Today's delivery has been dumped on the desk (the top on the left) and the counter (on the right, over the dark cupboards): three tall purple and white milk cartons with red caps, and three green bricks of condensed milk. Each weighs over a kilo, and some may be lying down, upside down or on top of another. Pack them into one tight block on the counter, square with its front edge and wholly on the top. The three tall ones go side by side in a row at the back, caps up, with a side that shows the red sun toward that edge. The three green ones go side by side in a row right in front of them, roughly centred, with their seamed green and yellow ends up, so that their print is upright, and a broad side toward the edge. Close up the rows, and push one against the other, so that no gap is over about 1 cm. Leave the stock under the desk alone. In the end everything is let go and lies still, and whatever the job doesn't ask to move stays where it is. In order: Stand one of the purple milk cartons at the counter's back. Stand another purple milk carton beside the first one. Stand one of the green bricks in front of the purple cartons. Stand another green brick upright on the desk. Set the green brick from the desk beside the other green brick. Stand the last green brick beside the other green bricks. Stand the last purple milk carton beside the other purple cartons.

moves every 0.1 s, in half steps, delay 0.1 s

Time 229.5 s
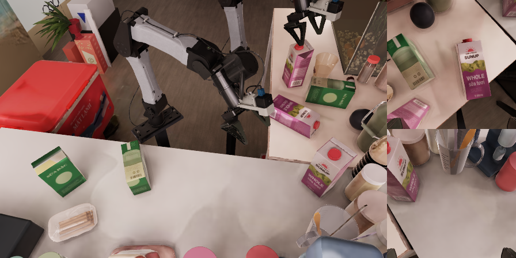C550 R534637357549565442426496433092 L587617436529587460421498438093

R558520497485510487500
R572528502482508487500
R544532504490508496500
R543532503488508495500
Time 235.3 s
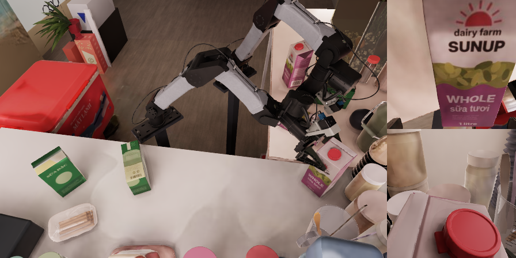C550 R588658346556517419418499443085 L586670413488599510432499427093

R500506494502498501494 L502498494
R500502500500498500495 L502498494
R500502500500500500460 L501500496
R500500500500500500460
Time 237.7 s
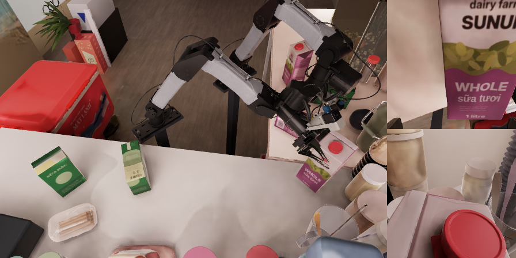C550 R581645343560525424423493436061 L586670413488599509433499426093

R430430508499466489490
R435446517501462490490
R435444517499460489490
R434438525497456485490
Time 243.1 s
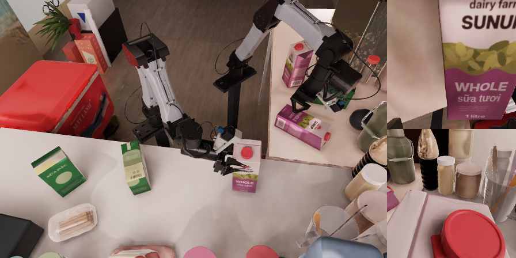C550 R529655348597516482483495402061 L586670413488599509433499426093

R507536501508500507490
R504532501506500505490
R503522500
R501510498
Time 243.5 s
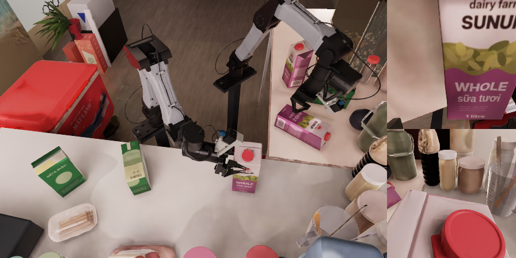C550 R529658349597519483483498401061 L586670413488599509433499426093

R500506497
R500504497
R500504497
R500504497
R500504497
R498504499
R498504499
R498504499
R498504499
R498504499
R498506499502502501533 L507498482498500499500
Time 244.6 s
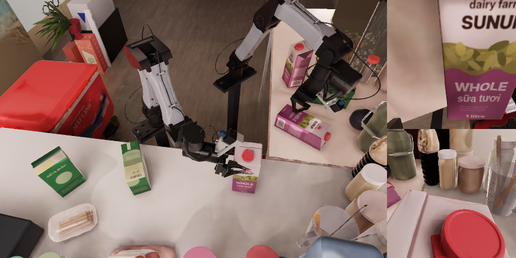C550 R530658349597519483483498401061 L586670413488599509433499426093

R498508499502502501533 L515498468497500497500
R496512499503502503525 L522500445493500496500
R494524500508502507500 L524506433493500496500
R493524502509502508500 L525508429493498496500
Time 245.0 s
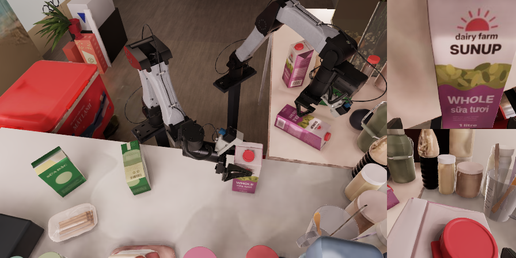C550 R530657348597516483483495402092 L589669406491599505432498427093

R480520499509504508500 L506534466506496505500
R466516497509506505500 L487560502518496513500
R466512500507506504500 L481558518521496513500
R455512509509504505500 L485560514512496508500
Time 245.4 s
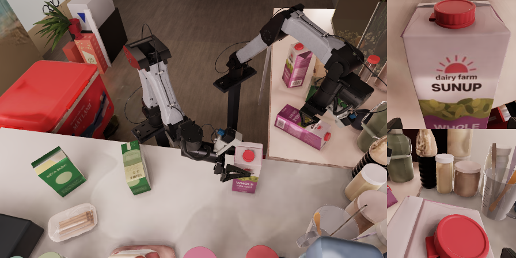C550 R528655346597516480481494402092 L591676400489599508432498426093

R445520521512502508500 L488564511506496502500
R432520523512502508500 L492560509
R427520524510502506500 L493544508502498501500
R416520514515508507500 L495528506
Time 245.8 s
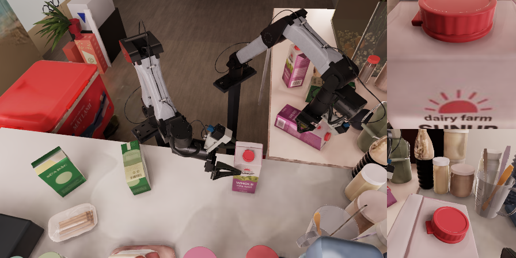C550 R520652348597515479480493402092 L590684400488599509433499426093

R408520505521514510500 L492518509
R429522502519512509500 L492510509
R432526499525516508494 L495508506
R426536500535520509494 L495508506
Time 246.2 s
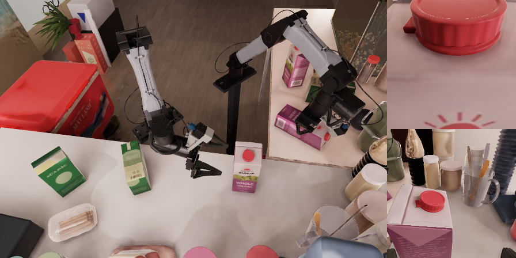C550 R509650345594518473473496404091 L590685400488599509433499426093

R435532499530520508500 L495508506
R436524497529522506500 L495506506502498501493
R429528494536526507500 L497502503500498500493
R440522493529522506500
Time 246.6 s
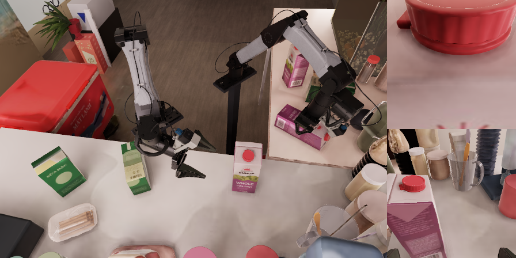C550 R498652344590526465461509408087 L589687401487599510433499426088

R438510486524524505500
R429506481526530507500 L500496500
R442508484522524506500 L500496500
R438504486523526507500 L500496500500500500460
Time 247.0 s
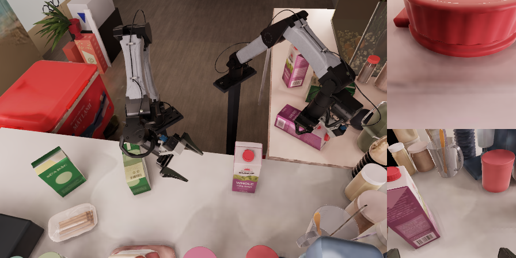C550 R486652341583534455447520417087 L589687401487599510434499425086

R427508487530530508500 L501494498498500499460
R441508489523526507500 L501494498498500499460
R437502487520526507500 L503494500498500499460
R427508492529530506500 L503494500498500499460
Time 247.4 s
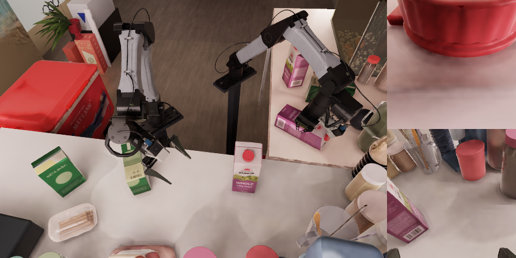C550 R477652339576541450437527427087 L589687401487599510434499425071

R440508493523526507500 L503494500498500499460
R439502494522526508500 L501478498
R428506498529530506500 L503462497
R438506499523526507500 L504462495
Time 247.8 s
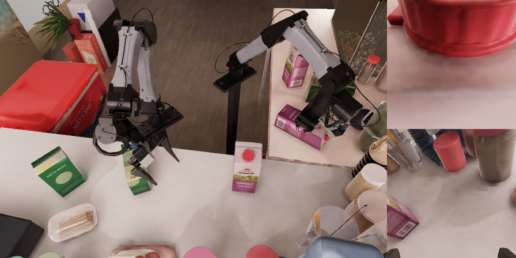C550 R466651337566551445425534443087 L589687401487599510434499425070

R435504499523526507500 L502434494
R427510505532528506500 L504406490494502495490
R436510503527524505500 L507410485490502494490
R438514502526524507500 L493410468476508487490
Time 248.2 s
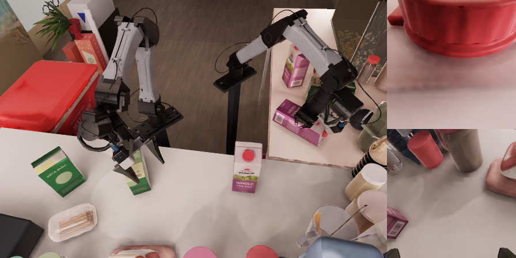C550 R456648336557557441418536455087 L587683403484598514434500425070

R437518509530524505500 L471404467471514485490
R434518509530526505500 L458394469468518485490
R428516509530526505500 L443384469462522486490
R426516512533528505500 L438390470456522486490
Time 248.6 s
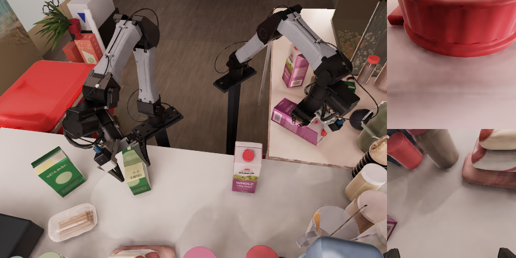C550 R446647336548565441412537470087 L582677400489599508429498429070

R431516512531526503500 L443406474460522489490
R426514515533528505500 L435412478460524489490
R420514518536530505500 L429418475457526489490
R432516518531526503500 L440422477461522490490
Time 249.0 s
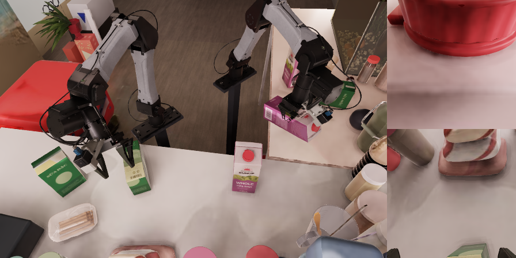C550 R435645337537574443408536487087 L572669397494600494422492439070

R429516521533528502500 L437420477458522490490
R424518527537530500500 L436422473454522489490
R431518525533528502500 L446426477458520490490
R430518526533530502500 L439426479458522490490
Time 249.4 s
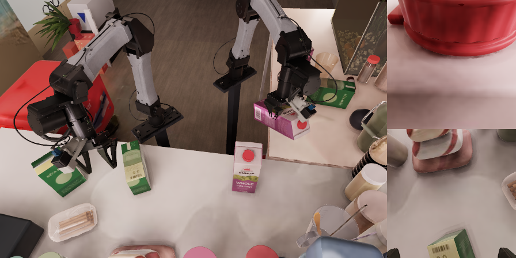C550 R423644338527581448406533504087 L561665395497598480415487449070

R424516532537532500500 L436428473454522489490
R430516529533530499500 L443430474455520490490
R427520532533530499500 L439428476455520490490
R426520539535532499500 L439426473451520489490
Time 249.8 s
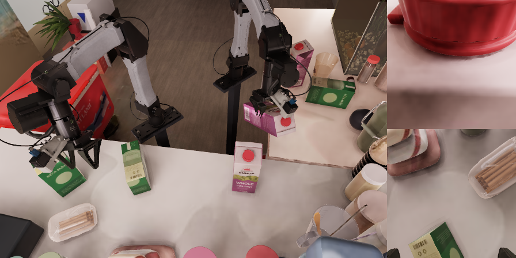C550 R411642340517587454406529520087 L550663394498594467409484462070

R432520536533530499500 L449426474454516489490
R430522538535532499500 L443426474454516489490
R428524543537532497500 L441424470450516488490
R435524541534530498500 L450426470453512491490
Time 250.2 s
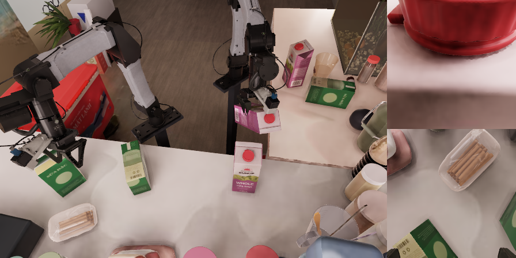C550 R399641343509592463410523536087 L539662394497588453405483475070

R432528547534532500500 L447424470451514492490
R430528550535534499500 L442422466447514491490
R437528548534532498500 L451420465450510491490
R436534553534534498500 L445418463450512491490
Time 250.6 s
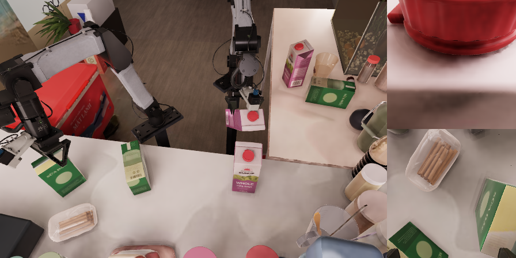C550 R387642347501596473415515551087 L527661393494580440402484488069

R435538557537536497500 L439414455444512491490
R447534552532530496500 L453414457448508492490
R458534548530526497500 L450412454447508491490
R471532546528522495500 L444410446441510491490
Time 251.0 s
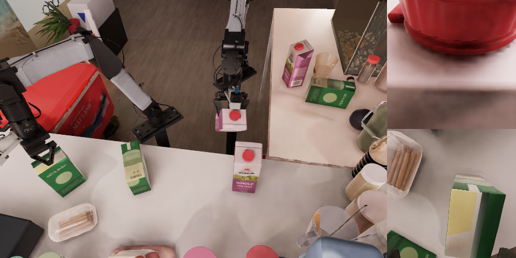C550 R377644352495599483423507564087 L516662391490571430401486501068

R480528541525520495500 L459408446444506491490
R491528535521514494500 L456416438447508491490
R501526530518510492500 L455430427448508487490
R505524525514508491500 L464438429454504486490
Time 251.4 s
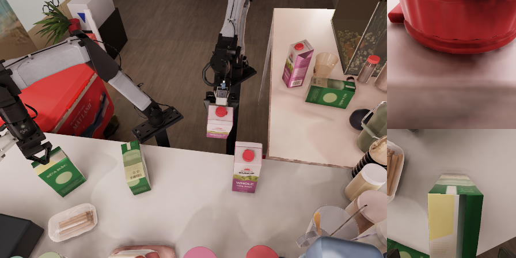C550 R373645354493599489427502569087 L506658385485555418401489511068

R506524524514508491500 L468444424455506485490
R506524524514508491500 L470442413451504486490
R506524524514506491500 L474438405450504488490
R506522518511506491500 L484438409452502488490
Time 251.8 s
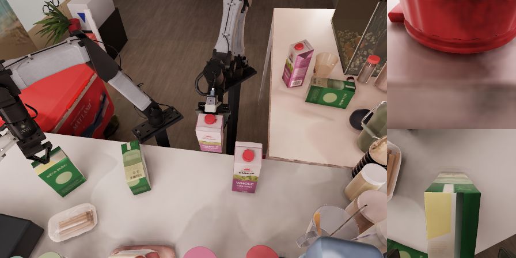C550 R373645355493599491428502570087 L500661376482544412402498518068

R504516511508504494500 L489428409454502489490
R505510507504502495500 L493410407453500493490
R505504504 L492394408452500498490
R503502503 L495384411450500499490
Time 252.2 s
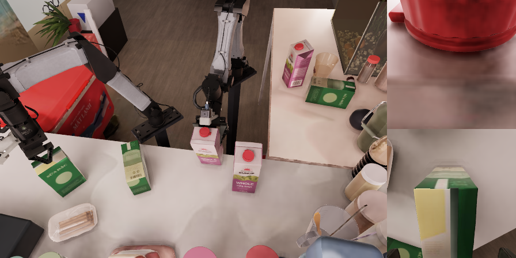C550 R373647357496600494430501571087 L497668369482538409403507522069

R503502503 L497388424456498502490
R503502503 L497392431459498501490
L497390434459500501490
L500392433460500503490
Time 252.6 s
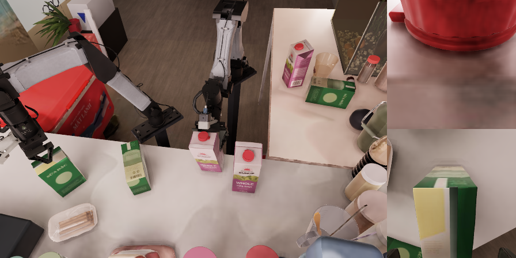C550 R374647357496600495430501571087 L497669365482534408403510523069

L501394435460498503490
L501396435460498503490
L498398438460498503490
L500398445463498503490
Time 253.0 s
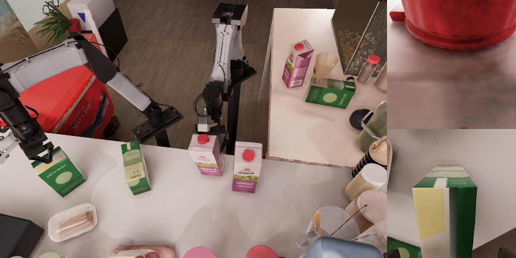C550 R374647357496600495430501572087 L497668361481530407403511523069

L501398450468498504490
L501398453468498504490
L501398453468498504490
L502398454468496504490
L502398454468496507490
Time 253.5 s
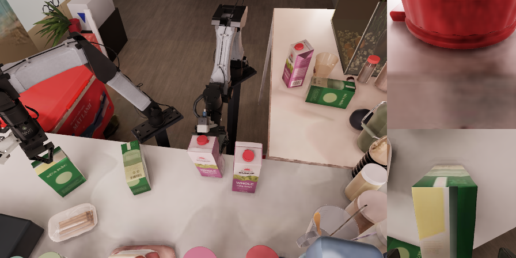C550 R374648357496600495430501572087 L497668360481529406404513523068

L501402459471496506490
L498412466473498506490
L497436479480500504490
L497464492490500502490
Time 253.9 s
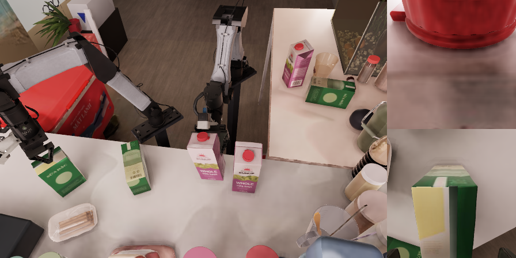C550 R374648357496600495430501572087 L497659355481518403403513521069

L500486500
L502492501
L502490501
L500488500
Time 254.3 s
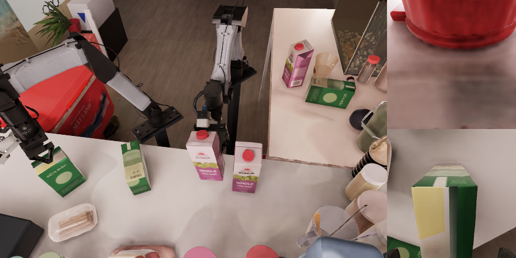C550 R374648357496600495430501572087 L497658354481516403403514521069

L500488500
L500488500
L500488500
L500488500
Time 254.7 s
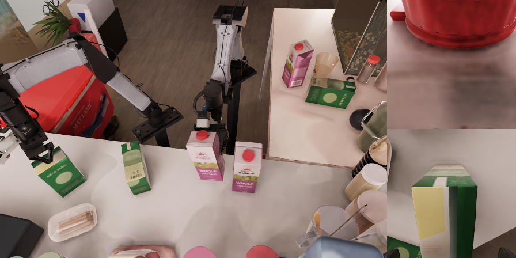C550 R374648357496600495430501572087 L497658355481517403403514521069

L500488500
L500488500
L506498500
L511506499
L518520497
L521536497
L521558500
L514580502511504496490
